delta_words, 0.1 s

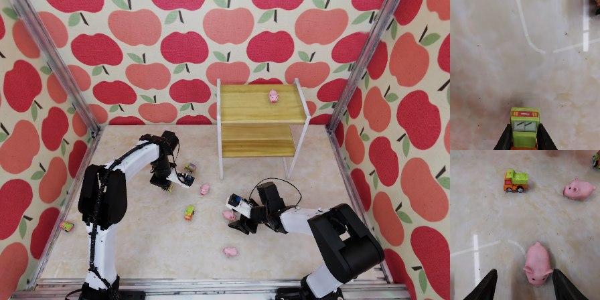R 32 850 371, -75 63 19, 28 4 96, 60. L -228 842 503, -2 100 -2, -26 -2 -97, 27. Camera 890, 0 78 63, 100 0 0

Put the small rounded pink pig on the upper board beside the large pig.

R left 8 down 20 away 18 tipaway 2 cw 4 close 9 L right 3 up 4 near 1 tipright 1 close 5
